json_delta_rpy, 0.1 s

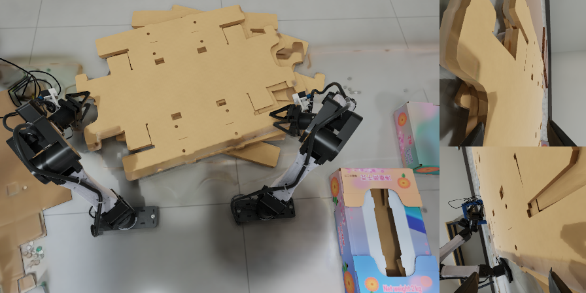R 290 -288 107, 33 85 -42, -16 -39 -91, 62. L 404 362 99, 80 -51 -31, 16 -32 93, 58. Camera -146 -32 1007, 36 -6 -93, -7 -100 4

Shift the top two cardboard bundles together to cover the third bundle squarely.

{}
